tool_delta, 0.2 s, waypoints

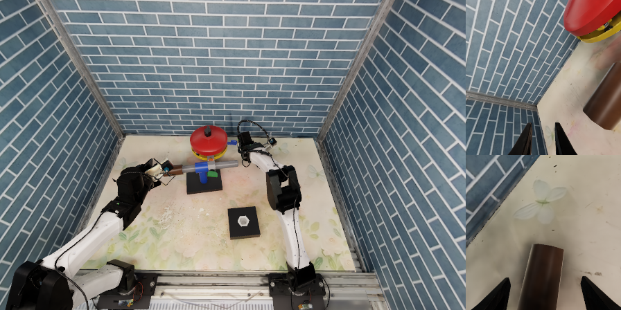R 169 840 670, 50 68 53, 55 21 -81, 73. L -305 668 487, 1 27 96, 51 83 -24, 22. Camera 899, 1 78 63, 100 -2 0

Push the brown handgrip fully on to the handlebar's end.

R499502501499501499499 L500500500500500500501
